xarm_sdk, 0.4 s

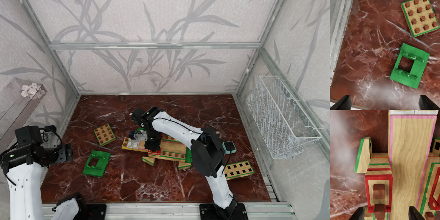R 272 -4 124, 4 0 -100, 99 -15 4, 50. L 185 377 213, 46 11 -88, 23 -97 0, 78. Camera -130 -57 876, 64 0 -77, 0 -100 -1
right.set_servo_cartesian([271.6, -3.8, 124.1, 177.5, -0.4, 81.2])
right.set_gripper_position(454)
left.set_servo_cartesian([184.7, 376.7, 212.9, 179.7, -28.4, 13.6])
left.set_gripper_position(712)

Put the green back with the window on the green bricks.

right.set_servo_cartesian([268.2, 13.7, 133.6, 179.5, -1.8, 81.2])
right.set_gripper_position(797)
left.set_servo_cartesian([136.9, 402.6, 254.7, 180.1, -32.0, 33.0])
left.set_gripper_position(714)
